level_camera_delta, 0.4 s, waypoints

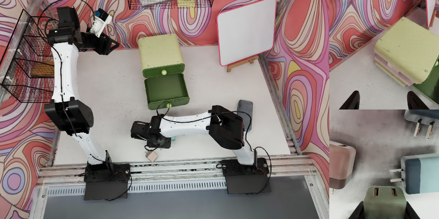R -39 902 310, 3 99 16, 100 -2 -7, 41. L -227 591 636, 55 59 59, 74 -3 -67, 60. Camera 933, -2 88 47, 100 2 0

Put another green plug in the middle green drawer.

R497402537506456499484 L500500500500500500501
